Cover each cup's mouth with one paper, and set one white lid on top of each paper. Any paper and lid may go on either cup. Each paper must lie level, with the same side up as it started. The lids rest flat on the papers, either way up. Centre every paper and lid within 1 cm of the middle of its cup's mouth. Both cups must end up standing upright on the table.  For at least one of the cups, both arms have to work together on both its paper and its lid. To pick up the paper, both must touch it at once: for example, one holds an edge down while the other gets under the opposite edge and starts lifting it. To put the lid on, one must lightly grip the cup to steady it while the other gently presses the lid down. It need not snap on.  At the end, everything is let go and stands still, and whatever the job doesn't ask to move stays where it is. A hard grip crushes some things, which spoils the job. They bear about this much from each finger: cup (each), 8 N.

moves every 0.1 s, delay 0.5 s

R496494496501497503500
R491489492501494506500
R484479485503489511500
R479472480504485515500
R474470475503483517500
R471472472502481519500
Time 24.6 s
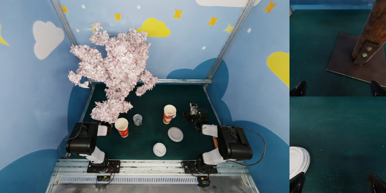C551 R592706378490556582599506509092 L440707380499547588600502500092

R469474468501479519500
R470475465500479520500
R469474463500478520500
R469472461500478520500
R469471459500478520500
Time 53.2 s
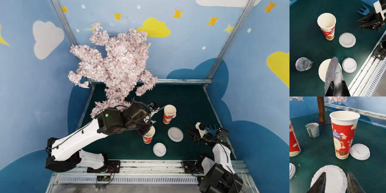C551 R577688334428522565567501574031 L513640321555574540560498420009

L518505554505488499500
L518509552505489500500
L518509551506489499500
L519509551506490499500
L519511551506490499500
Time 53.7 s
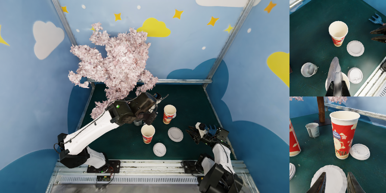C551 R577688334428522565567501574031 L517641336549574546570499428009

L520512550506490498500
L522514547506491498500
L522513542506491498500
L521511538506492498500
L518508533506492497500
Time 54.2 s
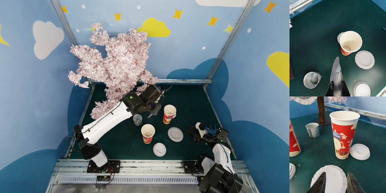C551 R577688334428522565567501574031 L523647352542575551577500436009

L512504527505493497500
L510503525505493497500
L509503523505494498500
L510505521505494498500
L509506520504494499500
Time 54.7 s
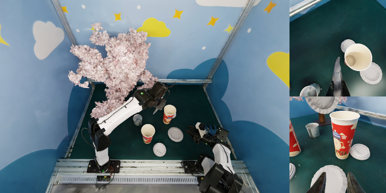C551 R577688334428522565567501574031 L531654365539575554580501441009

L508506519504494499500
L507505519504494499500
L506505518504494499500
L506504518504494499500
L505503516504494499500
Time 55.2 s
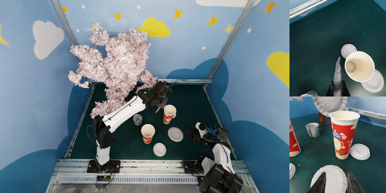C551 R577688334428522565567501574031 L534657370539574555582500442009

L503502515504495499500
L502501513504495499500
L502501513504495499500
L502501512504495499500
L502502512504495500500
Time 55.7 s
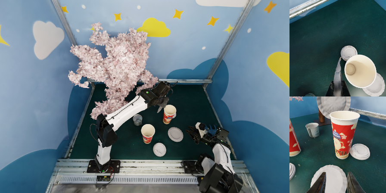C551 R577688334428523565567501574031 L536659372539574556582499443009

L501503510503496500500
L501503507502497500500
L500501504
hold
hold
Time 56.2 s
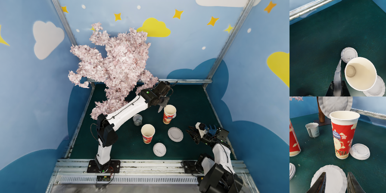C551 R577689334428523565567501574031 L536658373539572557583499444009

hold
L499502499
L499502498
L499502498
L499502498
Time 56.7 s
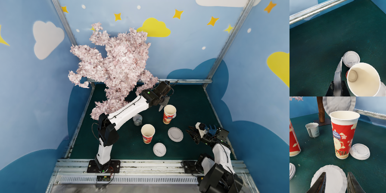C551 R577689334428523565567501574031 L537659376537570561585501447009

L499502498
L499501498
L499501499
hold
hold
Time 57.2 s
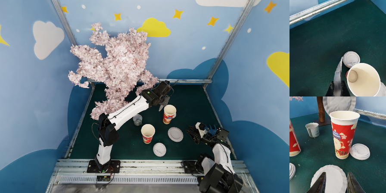C551 R577689334428523565567501574031 L537659376537570561585501447009

hold
hold
hold
hold
hold
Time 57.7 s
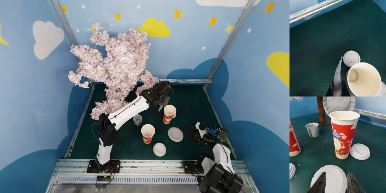C551 R577689334428523565567501574031 L537659376537571560585501447009

hold
hold
hold
hold
hold
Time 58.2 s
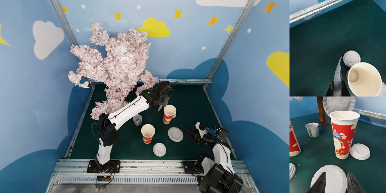C551 R577689334428523565567501574031 L537659376537571560585501447009

hold
hold
hold
hold
hold
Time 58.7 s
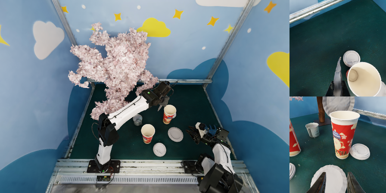C551 R577689334428523565567501574031 L537659376537571560585501447009

hold
hold
hold
hold
hold
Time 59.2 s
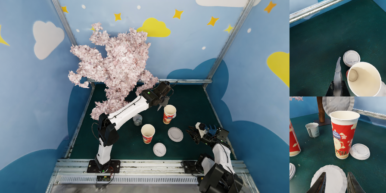C551 R577689334428523565567501574031 L537659376537571560585501447009

hold
hold
hold
hold
hold
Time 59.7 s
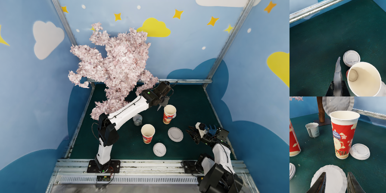C551 R577689334428523565567501574031 L537659376537571560585501447009

hold
hold
hold
hold
hold
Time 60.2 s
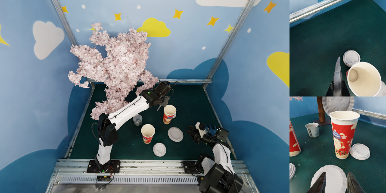C551 R577689334428523565567501574031 L537659376537571560585501447009

hold
hold
hold
hold
hold
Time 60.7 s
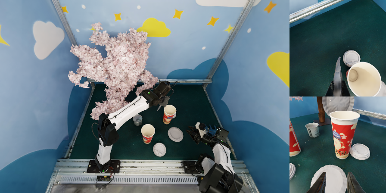C551 R577689334428523565567501574031 L537659376537571560585501447009

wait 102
L514498494
L528497489
L528497490
L535508485
L533521483498499503500
L526522488498498504500
L528525487498498503500
L528526487499497502500
L523522491500497502500
L523526491
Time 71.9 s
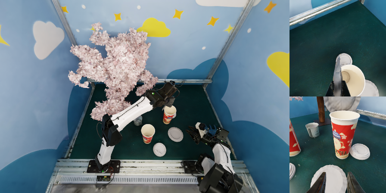C551 R577689334428523565567501574031 L545655371540569561584499446009

L521526494
L519525496
L518527497
L515530498
L512530499
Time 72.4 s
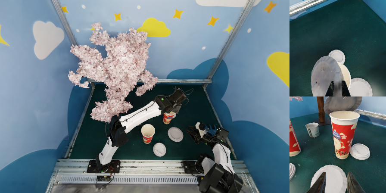C551 R577689334428523565567501574031 L554663365538571559584501446009

L510529499
L508523500
L509521499
L509522499
L509525498
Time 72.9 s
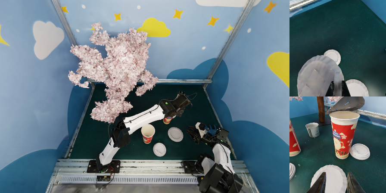C551 R577689334428523565567501574031 L559667363538570560584500446009

L509526498
L508523498
L507520499
L506518499
L505518500
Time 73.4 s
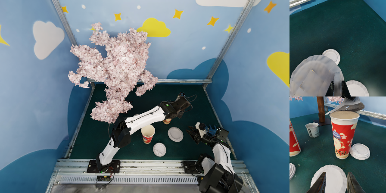C551 R577689334428523565567501574031 L560670362538570561585500447009

L505518499
L504517499
L502511499
L501504500
L500498501
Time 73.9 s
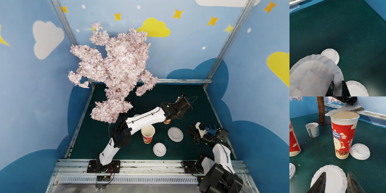C551 R577689334428523565567501574031 L561672362538570561585500447009

L500497501
L500498501
L500498501
L500498500
L500498500
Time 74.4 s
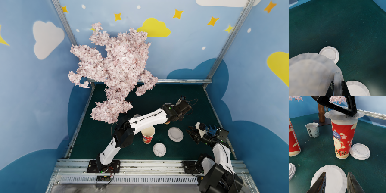C551 R577689334428523565567501574031 L562677362536571560585502447009

L500498500
L500498500
L500498500
L500498500
L501498502
L502498503
L502498503
L502498502
L501500502
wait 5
L500501499499500500521
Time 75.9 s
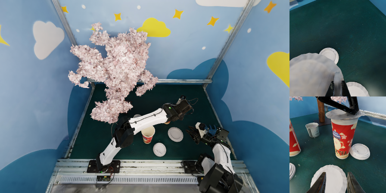C551 R577689334428523565567501574031 L563676362537570561585501447009

L500501499499500500521
L500501500499500500513
hold
hold
hold
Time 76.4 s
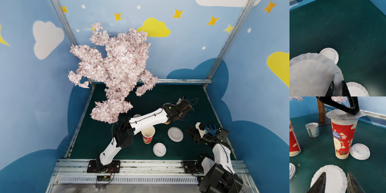C551 R577689334428523565567501574031 L563676362536571561585501447012

L501488499
L503476499
R501505503497500497500 L501470491499498495471
R502509506494500495500 L496472483498495492471
R502514509492500492500 L492488468495493492488
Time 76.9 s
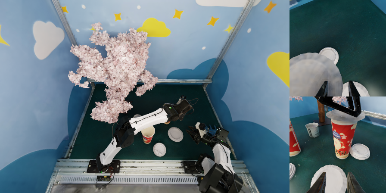C551 R577689334428523565567501574031 L563676362536571560585502447029

R503515512491500490500 L492488455494492489500
R505514515491501488500 L494483448495491486500
R506510513493502490500 L495478463498491487500
R506509513494503491500 L496487473498490487500
R505510512494503491500 L494502478497489488500
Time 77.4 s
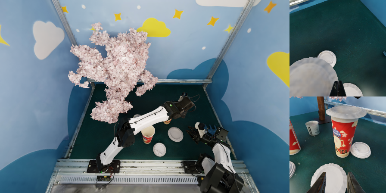C551 R577690335428526564567502574031 L564671361538570560586497449000

R504511513493503491500 L491517475496488489500
R505508512495503492500 L494510479497491490500
R505507513496504492500 L498507478497492488500
R504507514496503492500 L498506481497491486500
R502509515495503491500 L495512479496490486500
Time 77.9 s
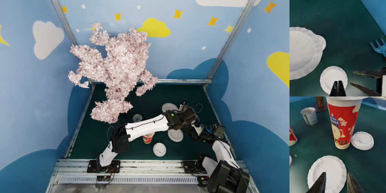C551 R577696338430540559566504575031 L564672344540572557588485456000

R504506513497503493500 L496505485498492489500
R504505513497504493500 L498508486497492489500
R504506513497504492500 L497511487497491488500
R501507514497503491500 L494521485495490489500
R503504513498503493500 L495512487497493491500
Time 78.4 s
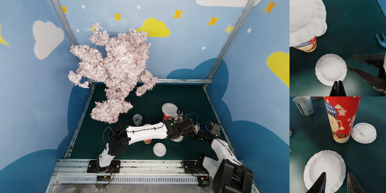C551 R576701340434551556567505574031 L561685336538575554591478466000

R503504513498504493500 L497511493496493490500
R503503514499504493500 L497513497496493490500
R501504514499503493500 L495519498495493491500
R502503513499503494500 L495519497495494492500
R503501513500503495500 L498511498496495493500
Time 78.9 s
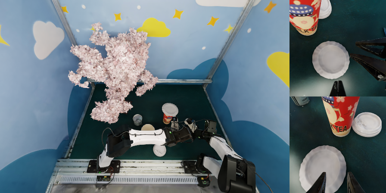C551 R575706341439560551568506573031 L559697329538576552593470476000

R502499512501503496500 L498510501497496494500
R502498512501502496500 L497511503497496495500
R501498511501502497500 L494514505497497497500
R502498511501502497500 L493514504497497498500
R501497510502502497500 L494514504497498499500
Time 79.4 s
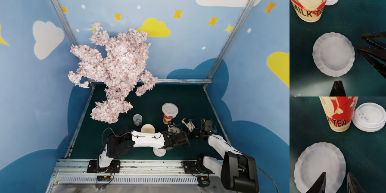C551 R574709343443567549569506572031 L558705327540577550591462485000

R501497510502502497500 L494515503497498499500
R501497510502501497500 L493516502498498500500
R501497510502501497500 L492516502
R501496509502501498500 L493513501
R501495509503501498500 L494510501
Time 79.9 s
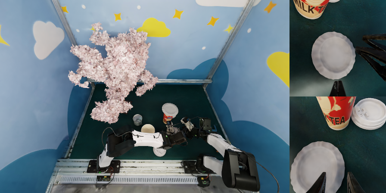C551 R574711344446569548570506571031 L558708329542576549590457490000

R502494509503501499500 L494507501
R502494509503501499500 L494507500
R501495508 L494506500
R501497505 L497503500
R500499502
